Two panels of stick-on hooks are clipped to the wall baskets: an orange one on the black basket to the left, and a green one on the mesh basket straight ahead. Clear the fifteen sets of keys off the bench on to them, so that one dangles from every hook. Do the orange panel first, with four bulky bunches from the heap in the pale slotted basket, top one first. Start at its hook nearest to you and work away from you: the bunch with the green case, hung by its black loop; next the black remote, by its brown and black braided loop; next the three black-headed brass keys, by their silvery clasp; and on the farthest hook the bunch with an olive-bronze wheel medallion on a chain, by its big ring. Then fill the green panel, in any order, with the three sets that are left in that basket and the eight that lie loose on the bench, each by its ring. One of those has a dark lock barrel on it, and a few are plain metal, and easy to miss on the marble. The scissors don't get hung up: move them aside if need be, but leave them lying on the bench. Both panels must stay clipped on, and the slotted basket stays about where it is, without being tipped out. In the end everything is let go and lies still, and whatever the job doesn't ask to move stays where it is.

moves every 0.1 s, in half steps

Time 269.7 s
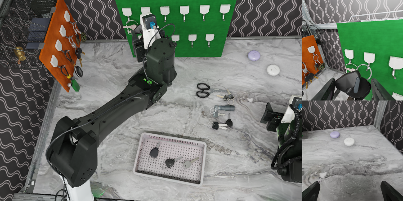C562 R590698338522533592597505475091 L474638382463503593593506537054

L484536565507486492500
L488538557508490494500
L494528536506492494500
L495518522506494494500
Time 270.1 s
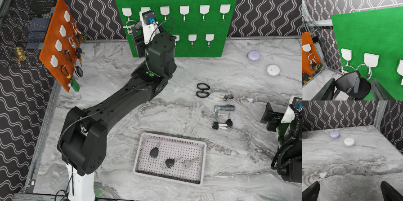C562 R590698338522533592597505475091 L473642390460502591591505540054

L495510514506494494500
L493510512506494496500
L493510512506494496500
L493512510506494496500
L493512510506494496500
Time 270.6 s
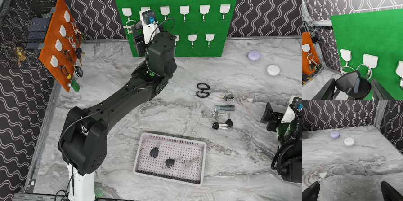C562 R590698338522533592597505475091 L473642391460502592592504540054

L493512510504494496500
L493514510504494498500
L493514510504494498500
L493514510504494498500
L493514510504494496500
L491514511504494496500
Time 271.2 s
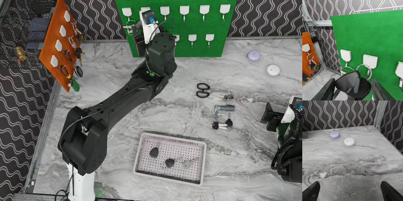C562 R590698338522533592597505475091 L473642391460502592592503540054

L491514511504494498500
L493512510504494498500
L493514510504494498500
L493516508502494498500
